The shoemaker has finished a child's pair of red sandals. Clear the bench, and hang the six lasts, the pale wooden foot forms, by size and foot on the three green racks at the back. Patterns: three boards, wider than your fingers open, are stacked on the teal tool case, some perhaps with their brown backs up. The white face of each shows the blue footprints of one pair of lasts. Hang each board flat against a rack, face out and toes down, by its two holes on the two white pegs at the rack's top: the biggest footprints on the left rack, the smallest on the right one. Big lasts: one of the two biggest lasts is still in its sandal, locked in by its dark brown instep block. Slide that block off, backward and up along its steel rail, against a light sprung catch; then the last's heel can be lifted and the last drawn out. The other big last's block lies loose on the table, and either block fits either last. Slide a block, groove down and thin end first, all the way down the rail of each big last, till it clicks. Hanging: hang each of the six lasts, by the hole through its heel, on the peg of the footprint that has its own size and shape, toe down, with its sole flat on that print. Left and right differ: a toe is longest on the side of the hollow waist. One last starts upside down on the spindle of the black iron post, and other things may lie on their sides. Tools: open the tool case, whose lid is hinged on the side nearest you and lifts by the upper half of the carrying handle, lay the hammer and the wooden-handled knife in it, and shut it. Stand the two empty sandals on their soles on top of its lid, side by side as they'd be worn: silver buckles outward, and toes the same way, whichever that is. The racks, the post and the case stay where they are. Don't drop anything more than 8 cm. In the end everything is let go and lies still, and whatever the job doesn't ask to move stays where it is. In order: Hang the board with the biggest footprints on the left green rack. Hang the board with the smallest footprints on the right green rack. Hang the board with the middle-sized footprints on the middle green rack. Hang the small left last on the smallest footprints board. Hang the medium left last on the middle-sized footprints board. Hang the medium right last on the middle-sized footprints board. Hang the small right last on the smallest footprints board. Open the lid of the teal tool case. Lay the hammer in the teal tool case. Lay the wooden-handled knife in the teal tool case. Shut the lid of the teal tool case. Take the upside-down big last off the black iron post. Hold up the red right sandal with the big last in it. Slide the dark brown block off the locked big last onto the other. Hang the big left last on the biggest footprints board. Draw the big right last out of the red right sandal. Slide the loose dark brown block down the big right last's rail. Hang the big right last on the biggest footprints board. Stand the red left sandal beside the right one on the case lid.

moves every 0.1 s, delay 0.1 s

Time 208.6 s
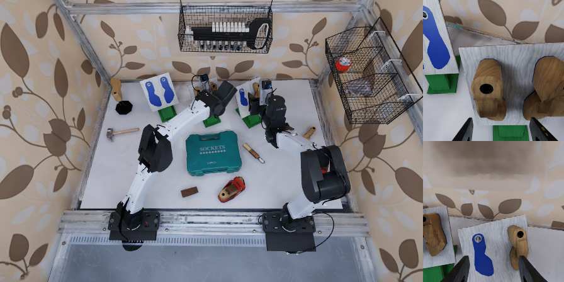C563 R541685400479524595598506521052 L485697404469561573593504536058

R533518480488514506500 L489482504504496498500
R536520480487515505500 L491482503504497498500
R537522479486515505500 L491483502504497499500
R534522481487514504500 L492484501504497499500
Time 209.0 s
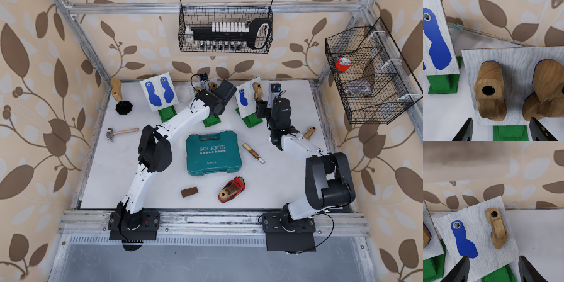C563 R551690396490535593599513506052 L484696405469561573593504537058

R537524479487514504500 L493484500504497499500
R538525479486515504500 L494484500504497499500
R535524480487514504500 L494484500504497499500
R536523480486514504500 L494484500504498499500
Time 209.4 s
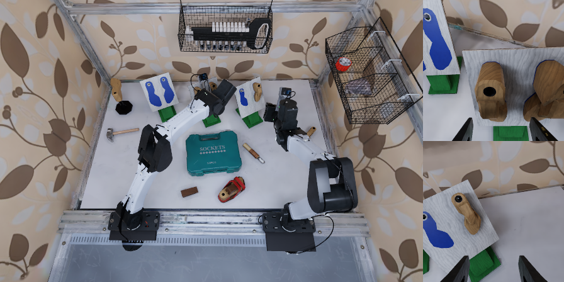C563 R562696392502546589598516490052 L484696405469561573593503537058

R536524480486514504500 L494485500503498499500
R534521481487513503500 L495486500503498499500
R535519482487514503500 L496487500
R536519483487514502500 L498489499
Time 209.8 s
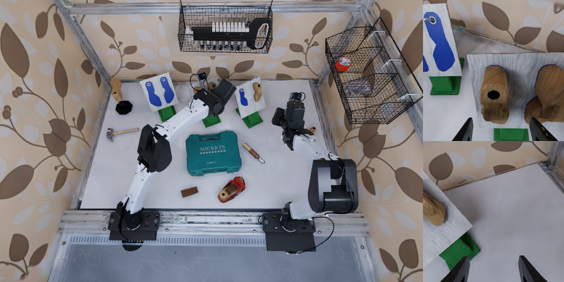C563 R573704388511558581596516476052 L483694405467559573592503539058

R534516486488513502500 L499493499
R535519486488514502500 L500497499
R536523485486514502500
R533523486486513502500 L501502500
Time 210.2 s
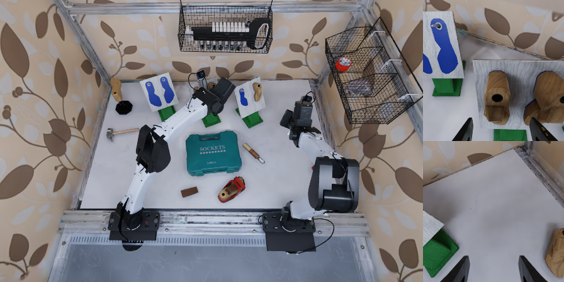C563 R584708384520567572591515461052 L482692405467559574592501540058

R535523485485513502500 L501502500
R535523485485514502500 L501502500
R531520486486513502500 L501502500
R531521485486513501500 L501503500
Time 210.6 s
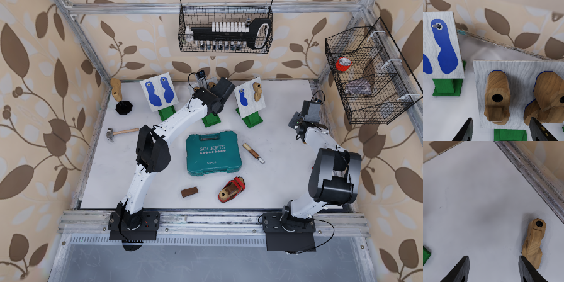C563 R596714382527576559585511448052 L482692405467559574592501540058

R528519485486512501500 L501503500
R527518486487512501500 L501503500
R520514487489509501500 L501503500
R515513488490509501500 L501502500
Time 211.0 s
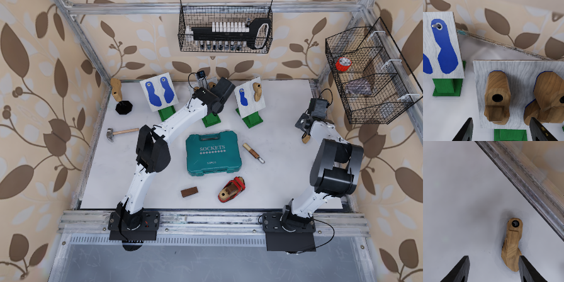C563 R604719380531582547579506439052 L482692405467559574592501540058

R513512489491508501500 L501502500
R512512491491508501500 L501502500
R510512492493507501500 L501502500
R507511493495505500500 L501502500
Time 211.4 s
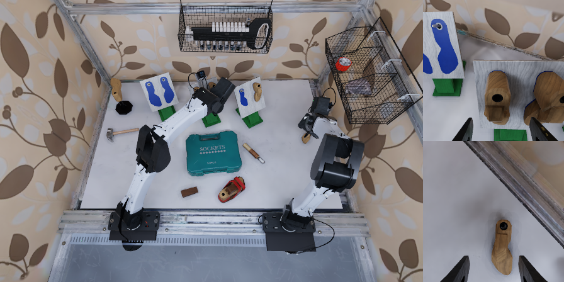C563 R607722379532586540575503434052 L482692405467559574592501540058

R505511494496504500500 L501502500
R505511496497503499500 L501502500
R506511498497502499500 L501502500
R506508499498502499500 L501502500
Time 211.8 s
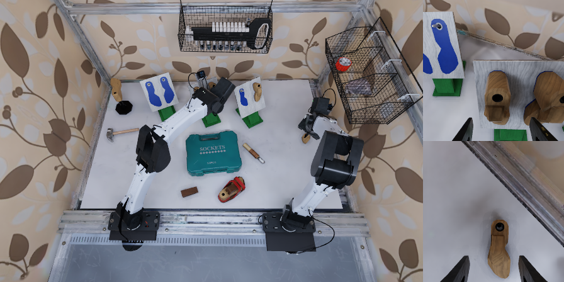C563 R608725379532587537574502433052 L482692405467559574592501540058

R505503499 L501502500
R504500499 L501502500
R504499499 L500502500
R503499499 L500503500
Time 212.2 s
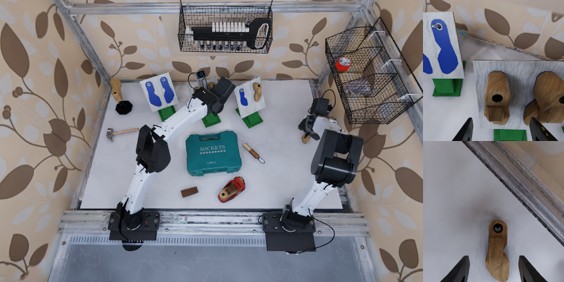C563 R608726379532587537574501433052 L482691405467559574592501540058

R503499499 L500503500
R503499499 L501502500
R502500499 L500502500
R502500499 L500502500
L500502500
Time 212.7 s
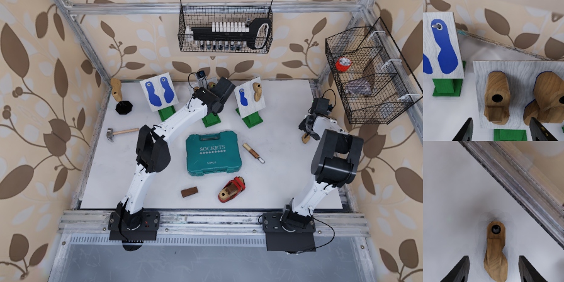C563 R609726379534587536573500432052 L482691405467559574592501540058

L500502500
L500502500
L500502500
L501502500
L500502500
L500502500
L500502500
L501502500
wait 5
R501507503
R503513506500500501500
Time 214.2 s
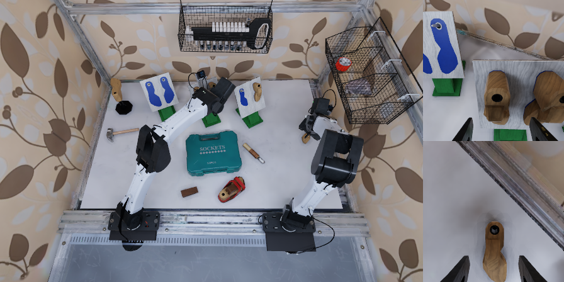C563 R609726379534587536573500432052 L483692405467559574592501539058

R505518507
R506518508
R505512509
R504508510
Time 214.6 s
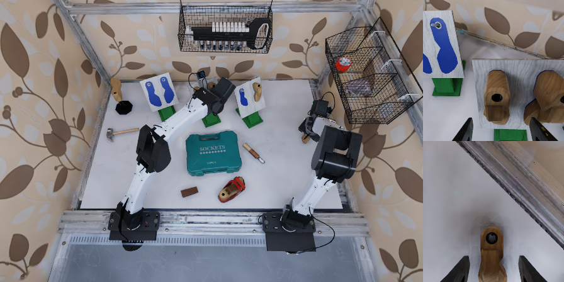C563 R611732379534588534572499431052 L483692405467559574592502539058

R503505509
R503506508
R502507507
R502507507
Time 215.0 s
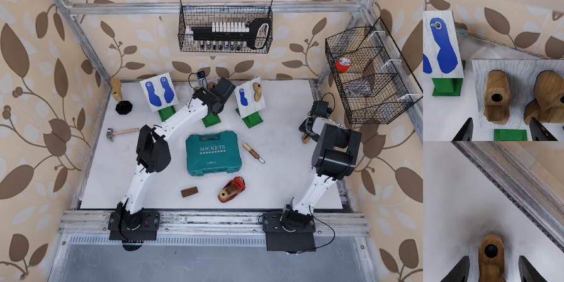C563 R613734381534587535571500430052 L483692405467559574592502539058

R501505506501499501500
R501502505
R500500504
R499500503
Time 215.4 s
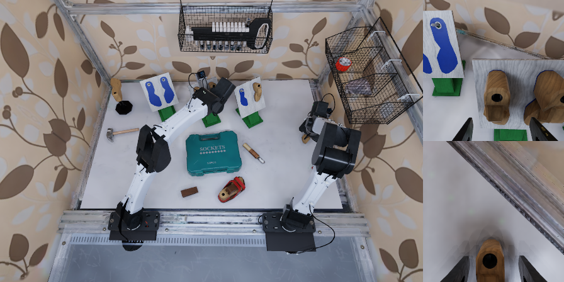C563 R614735382535587535571500430052 L483692405467559574592502539058

R498500503
R498500503
R498500502
R498501501
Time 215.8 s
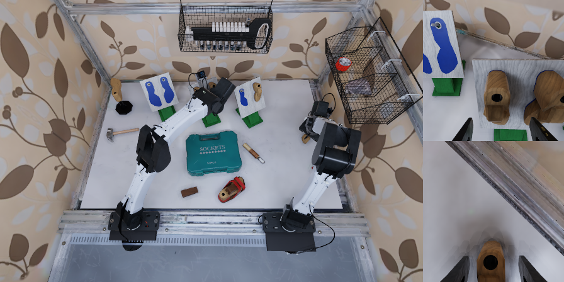C563 R614735382534587536571501430052 L483692405467559574592501539058

hold
hold
hold
hold
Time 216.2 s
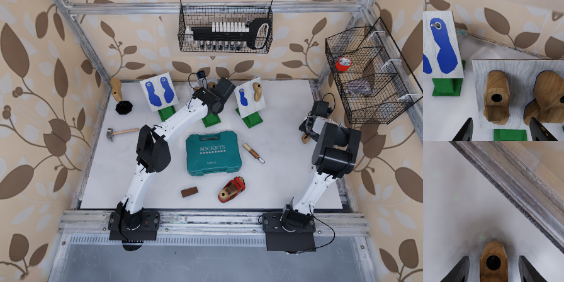C563 R613735382533587536572501431052 L483692405467559574592501539058

R501500500499500499460
R500500500499500499460
R500500500500500499466
R500500499500500499477
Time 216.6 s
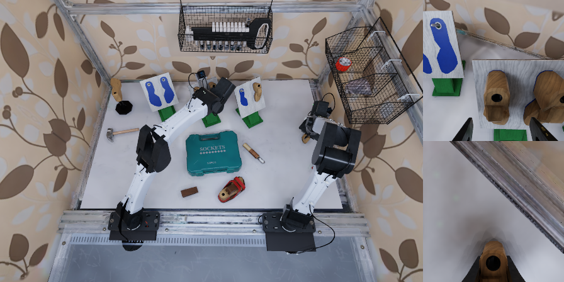C563 R613736382533587536572501431023 L483692405467559574592501539058

R500500499500500499477
R500500499500500499477
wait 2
R501500498
R501500498
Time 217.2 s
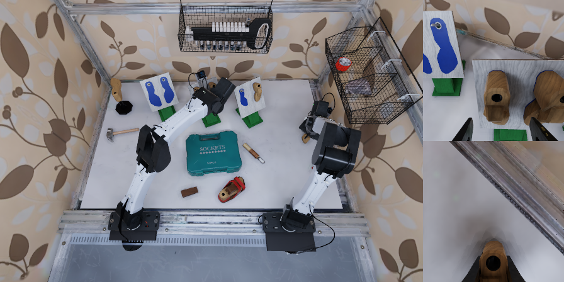C563 R613735383534587537572501431023 L483692405467559574592501539058

R501501498
R500501498
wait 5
R500495497
R499489496
R499478496
R499466496
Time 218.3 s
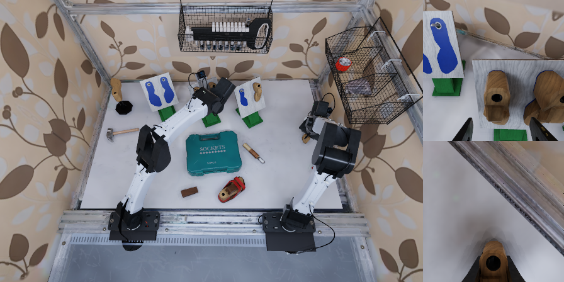C563 R613735382534587535572500431023 L483692405467559574592501539058

R491464499502497500490
R484465504505495499490
R473467506509494497490
R461471504511493495490
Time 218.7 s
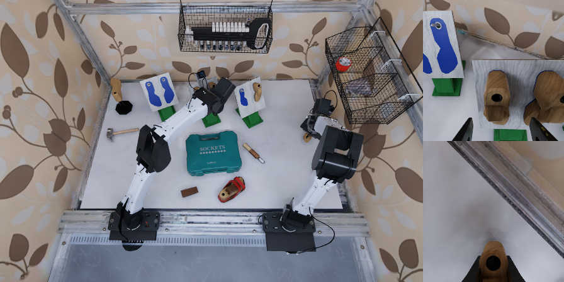C563 R611728381534586538574501432023 L483692405467559574592501539058

R467476503510494496490
R469473508513495495490
R471469512515495495490
R465467511516494495490
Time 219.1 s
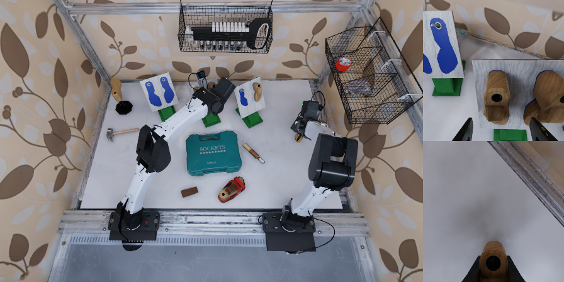C563 R599724379535582546580500440023 L483692405467559574592501539058

R473471512514495497490
R473469514515494497490
R472469514516493496490
R467468512516492496490
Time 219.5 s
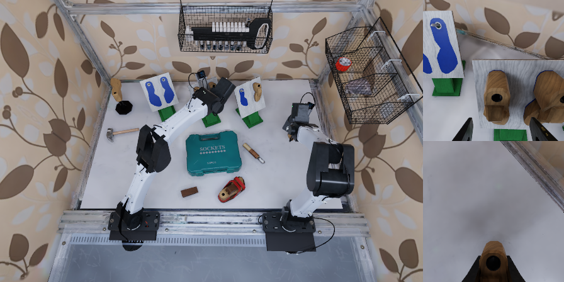C563 R589719381534575557585502447023 L483692405467559574592501539058

R461464516518488496490
R462461518519487497490
R470464517518489497490
R468463517518487498490
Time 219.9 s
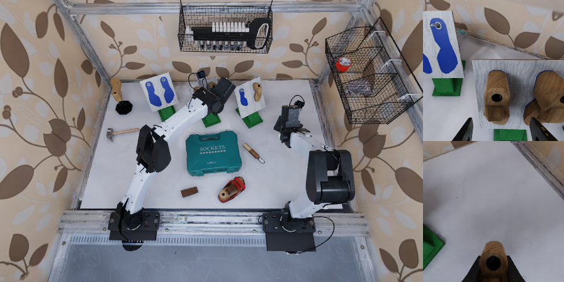C563 R577714383528566569591505459023 L483692405467559574592501539058

R465462518519484498490
R470465516517486499490
R466463518518483500490
R461461519519480501490
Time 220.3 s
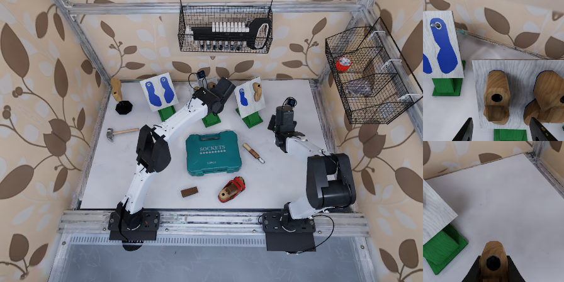C563 R569708386521557579596505471023 L483692405467559574592501539058

R455459520521476501490
R452458520521473502490
R452456521522472502490
R451456521522472502490
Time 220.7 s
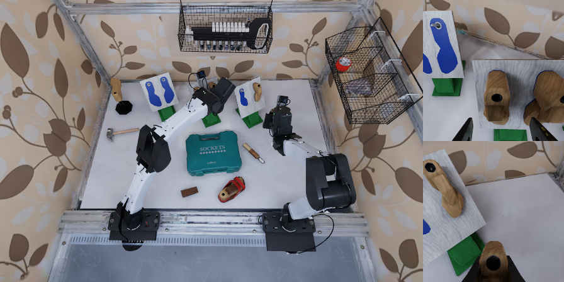C563 R559702391504545589599507491023 L483692405467559574592501539058

R450460521521471502490
R449466520520470502490
R449468520520470502490
R451463520521470503490
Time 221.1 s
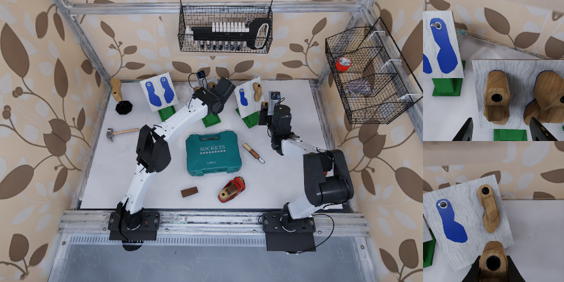C563 R548699395483534592598507516023 L483692405467559574592501539058

R460461517519476503490
R463460515519478503490
R468464513518480502490
R473470512515483502490
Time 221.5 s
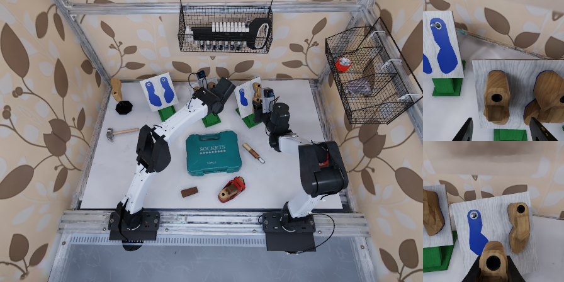C563 R540694400465523591594505535023 L483692405467559574592501539058

R477477511512487502490
R481480511511490502490
R484481510510492502490
R485483509508493502490
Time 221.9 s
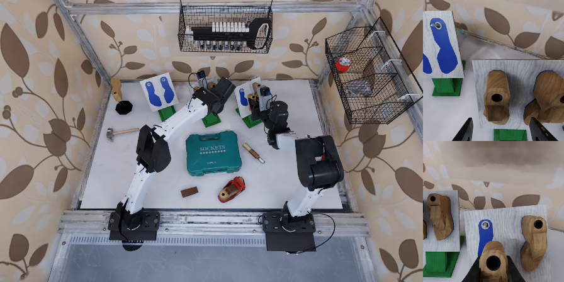C563 R536695402459518589591504541023 L483692405467559574592501539058

R485482509508494502490
R485482510507494502490
R484484510507494502490
R485486509506494502490
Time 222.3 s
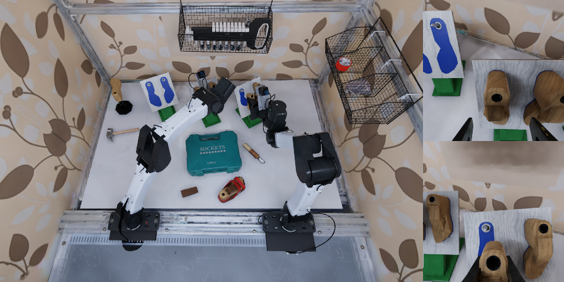C563 R535695404458517589591503542023 L483692405467559574592501539058

R486485507506495502490
R488483505506495502490
R489481505506495502490
R490481505506495502490
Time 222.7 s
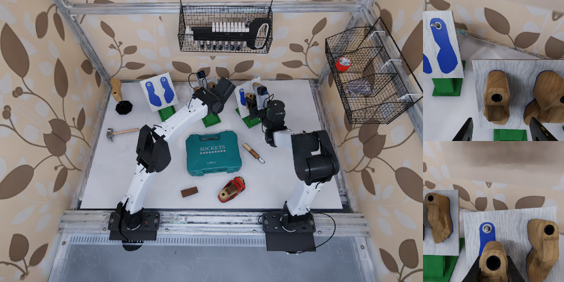C563 R534696405458517589590503543023 L483692405467559574592501539058

R490481505506495502490
R490483504506495502490
R491485503505496501490
R493491501503497501490
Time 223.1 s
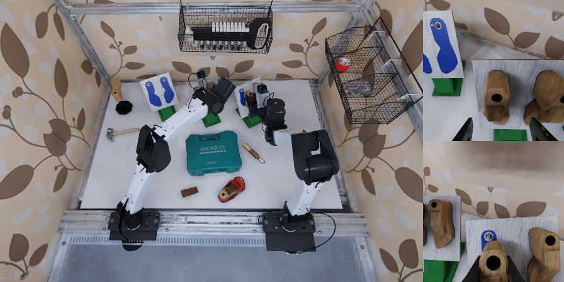C563 R533692406455513588589502545023 L483692405467559574592501539058

R495497500
hold
hold
hold
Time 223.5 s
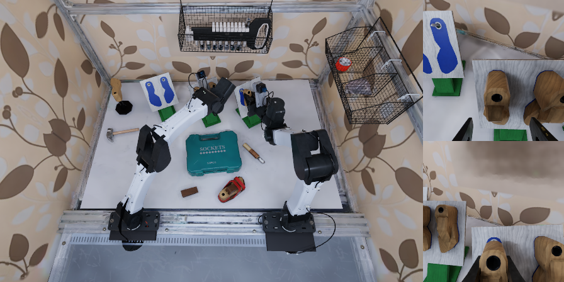C563 R531691406453512588588502547023 L483692405467559574592501539058

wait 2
R500502502500500499490
R499504504500499498490
R499505504
R499505503500498498490
R499505501
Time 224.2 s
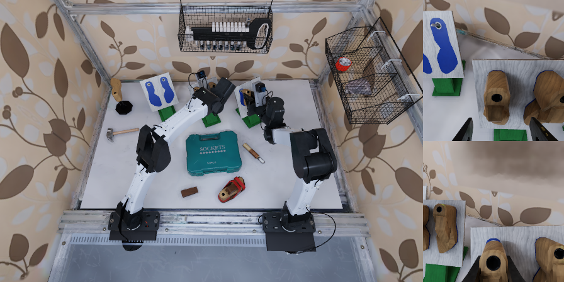C563 R531692407453512587588501548023 L483692405467559574592501539058

R500503501
R501502501
hold
hold
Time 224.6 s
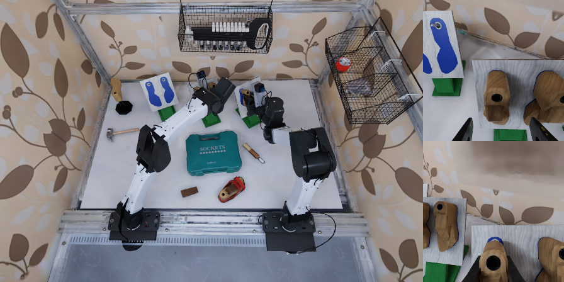C563 R530693407451513587587500549023 L483692405467559574592501539058

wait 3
R500502502
R499503503
R498505504
R498505504500501500490
R499503503
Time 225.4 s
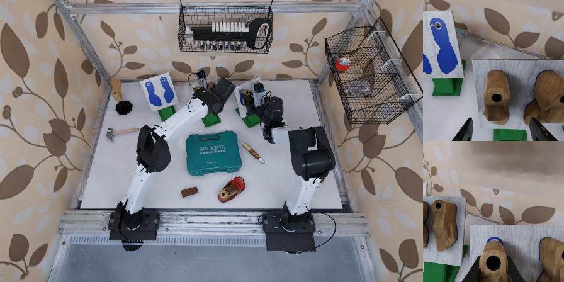C563 R530694409451513586587500549023 L483692405467559574592501539058

R500502502
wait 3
R499503502
R498504503
R497505504
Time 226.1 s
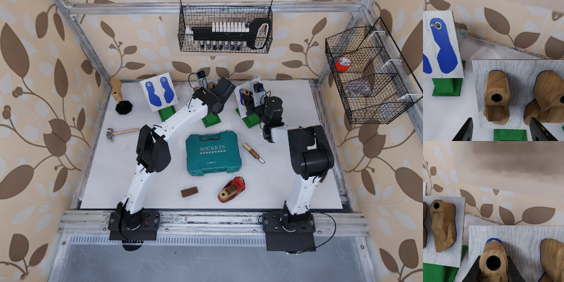C563 R530695409451512586587500549023 L483692405467559574592501539058

R497505504
R497505505
R496505505
R497504503
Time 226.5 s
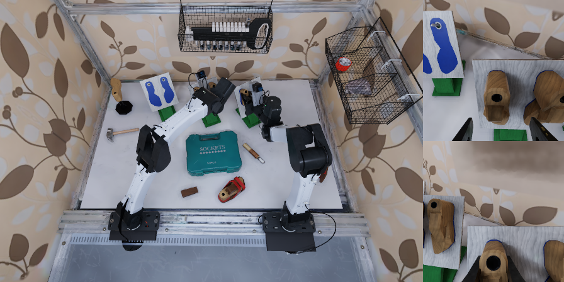C563 R529696411451512586587500549023 L483692405467559574592501539058

R499502501
hold
hold
R500502500500501500530 L500500496499505501500
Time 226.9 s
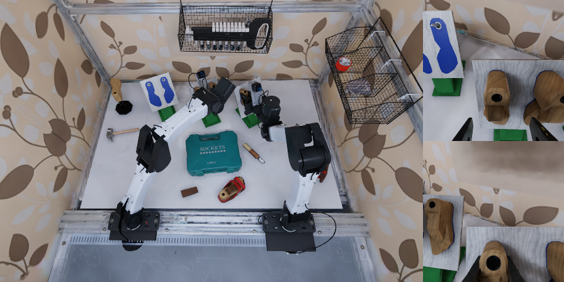C563 R529696411451512586587500549023 L483692405467559574592501539058

R499502499500501500530 L501499493498510502500
R509496489500501500525 L501496486496516503466
R518492478501500500500 L504482484498521502466
R519493477 L506473490501518499482
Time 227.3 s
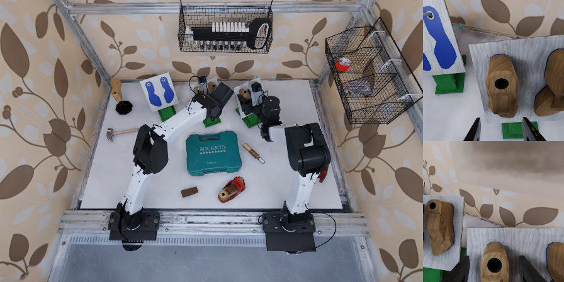C563 R529697409451513586587500549052 L481698401471563572595511529024

R519486475 L508471491502520499500
R516483475503499500500 L509478490500523500500
R507491480 L508488484497526503500
R499497491501499500500 L509489484497528503500
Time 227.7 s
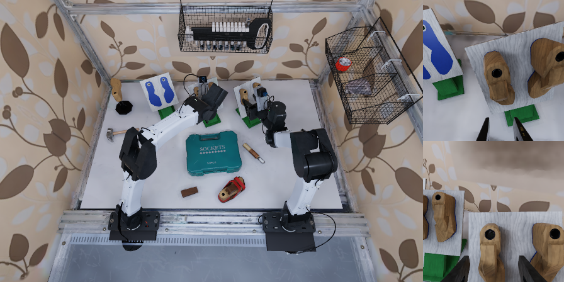C563 R534695403453513587588500547052 L482694396484565574599513509024

R496500497 L509489487498529502500
R499501498 L509490488498530501500
R500502497 L509493488499530501500
R500503497 L510495488499530500500
